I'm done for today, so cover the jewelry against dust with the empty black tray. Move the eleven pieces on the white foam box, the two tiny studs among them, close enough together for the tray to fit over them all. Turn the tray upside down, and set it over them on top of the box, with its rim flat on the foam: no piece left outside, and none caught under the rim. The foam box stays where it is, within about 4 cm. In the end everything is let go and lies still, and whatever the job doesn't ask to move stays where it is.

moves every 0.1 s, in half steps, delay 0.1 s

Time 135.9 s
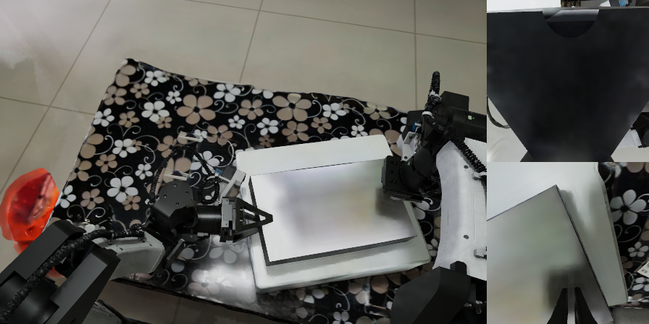C563 R575663312496600503597505478007 L513666300599510500510401499038

R501494504502500491500
R501494502500500494500
R502494501500500494500
R502494501500502494500
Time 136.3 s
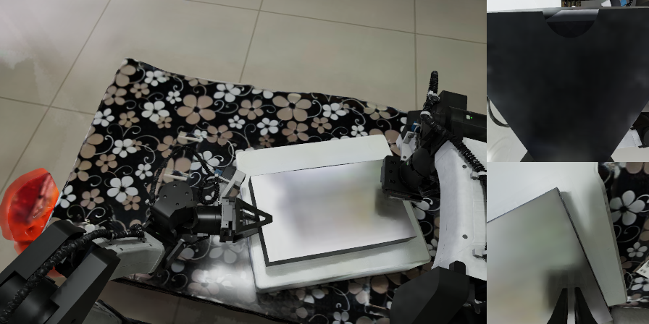C563 R575663312497600503598504478007 L513666300599510500510401499038

R501494504502502493500
R501494504502500493500
R501494504502500493500
R501494502
R501494502
R501494502
R501494502
R501494502
R501494502
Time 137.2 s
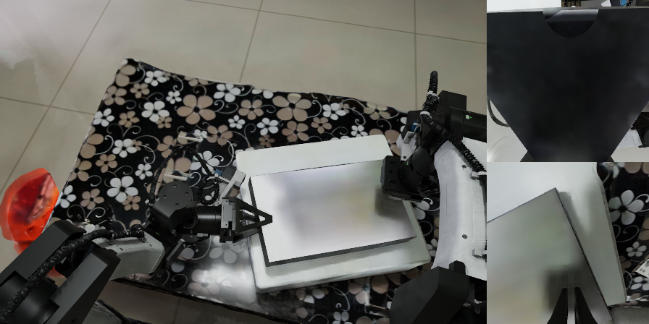C563 R576663312498600503598503478007 L513666300599510500510401499038

R501494502
R500494500
R502494499
R502494499
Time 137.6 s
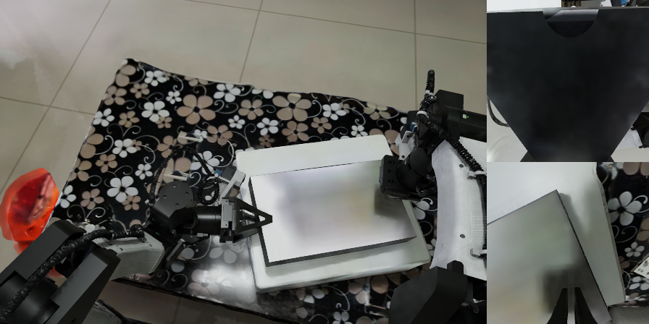C563 R576664312499600503598501478007 L513666300599510500510401499038

R500494500
R500494500
R500506500 L500502500
R500518500
R500520500
R501512504 L500502500
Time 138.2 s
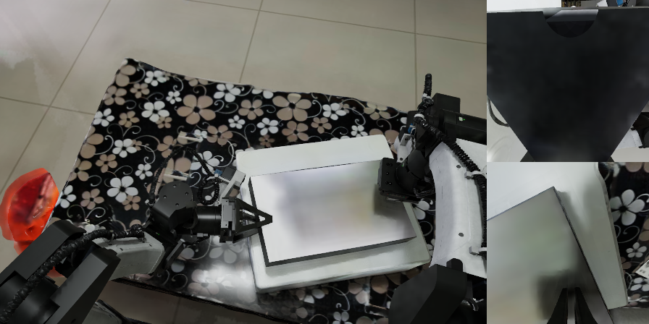C563 R575666312499600502598501478007 L513666300599510500510401500038

R503510503
R501516502
R502516501
R502516501
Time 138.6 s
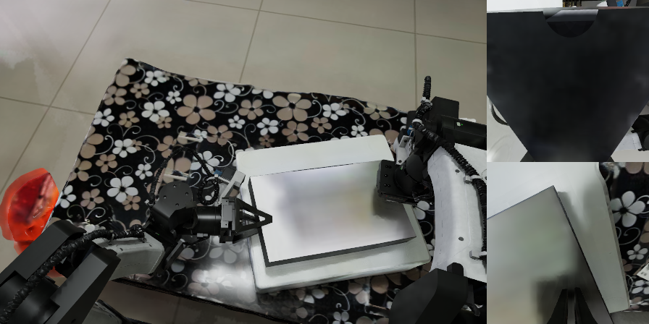C563 R575667312500600504598501478007 L513666300599510501510401501038

R501514502 L500502500504500499514
R502516501 L500502500504500499510
R502516501 L500502500502500499507
R502514501 L500506500
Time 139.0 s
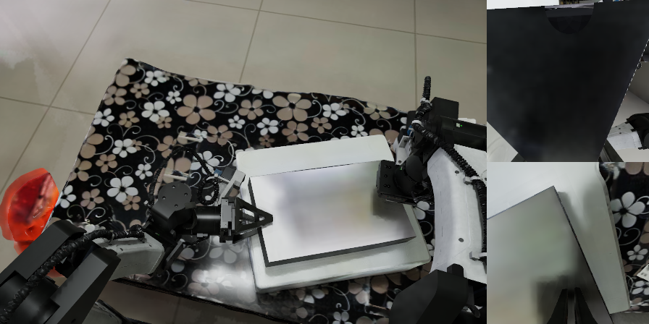C563 R575667312500600505598501478007 L513665300600509500509400498049

R502514501 L500508500
R502514501 L501510502
R502514501 L483510498
R502514501 L465510495
R502514501 L449508489
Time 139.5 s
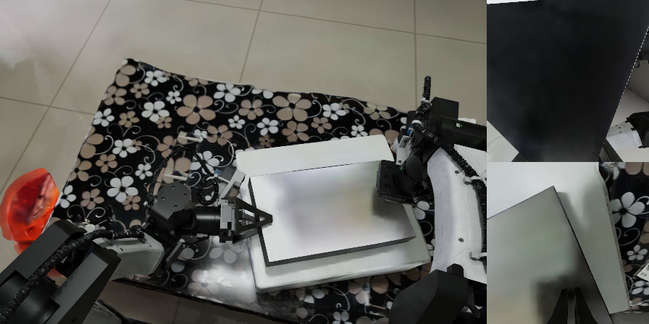C563 R575667312500600505598501478007 L512666299600509500509400498048

R502514501 L442500491
R502512501 L442486491
R502512501 L443484488
R502482501 L453474486495502503500
